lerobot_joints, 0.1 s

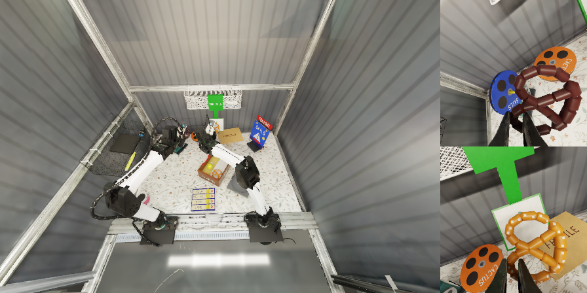R joints 42 125 112 -9 50 33, 522 3 273, 95 -16 -27, -23 -94 -26, 13. L joints -20 87 79 -21 -20 26, 453 202 308, 89 4 -45, -23 -81 -54, 14. Camera -135 -67 901, 63 1 -78, -2 -100 -2
{"right_j1.pos": 42.5, "right_j2.pos": 125.3, "right_j3.pos": 111.6, "right_j4.pos": -9.3, "right_j5.pos": 50.3, "right_j6.pos": 32.8, "right_grip.pos": 14, "left_j1.pos": -20.2, "left_j2.pos": 86.9, "left_j3.pos": 79.3, "left_j4.pos": -20.9, "left_j5.pos": -20.4, "left_j6.pos": 26.4, "left_grip.pos": 15}

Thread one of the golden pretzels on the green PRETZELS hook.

{"right_j1.pos": 41.9, "right_j2.pos": 125.4, "right_j3.pos": 113.2, "right_j4.pos": -6.3, "right_j5.pos": 49.6, "right_j6.pos": 32.6, "right_grip.pos": 0, "left_j1.pos": -20.2, "left_j2.pos": 86.9, "left_j3.pos": 79.3, "left_j4.pos": -20.9, "left_j5.pos": -20.4, "left_j6.pos": 26.4, "left_grip.pos": 0}
